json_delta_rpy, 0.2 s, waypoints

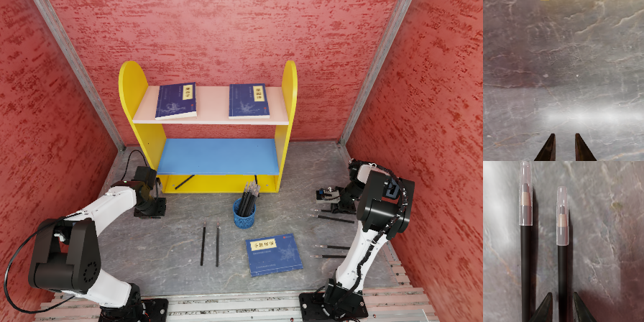R 333 -413 20, 1 21 -98, 99 -13 -2, 19. L 309 283 74, 23 0 -97, 0 -100 0, 19. Camera -125 -22 855, 66 -2 -75, -3 -100 0

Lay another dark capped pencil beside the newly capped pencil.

{"right": {"position": {"x": 0.0, "y": -0.9, "z": -10.6}, "rotation": {"roll": -0.4, "pitch": -0.2, "yaw": -0.1}}, "left": {"position": {"x": -0.1, "y": 0.0, "z": -0.1}, "grip": 0.21}}
